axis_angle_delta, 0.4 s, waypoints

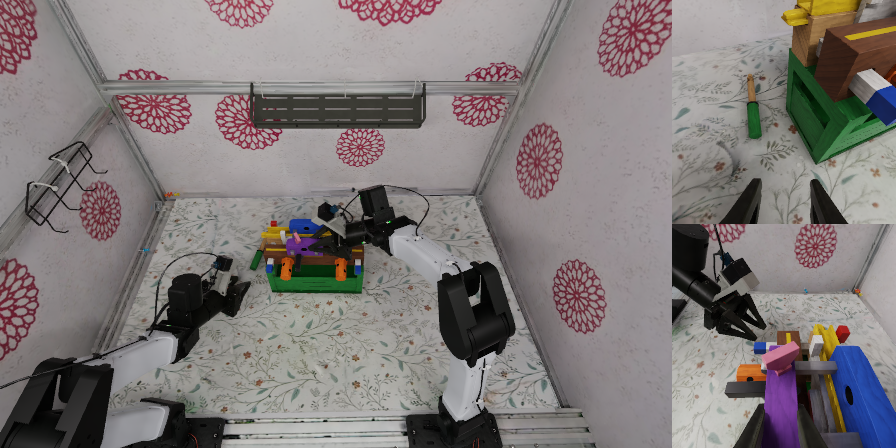R 378 2 214, 5 93 -36, 100 -4 3, 22. L 334 200 103, 78 -40 -47, -45 -89 2, 37. Camera -117 -51 881, 64 0 -77, -1 -100 -1

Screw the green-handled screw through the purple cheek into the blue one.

right position: 0.0 0.1 0.0; rotation: 0.47 -0.80 0.37 0.4; gripper: 0.0
left position: 4.2 1.4 -3.1; rotation: -0.09 -0.35 0.93 14.2; gripper: 3.7
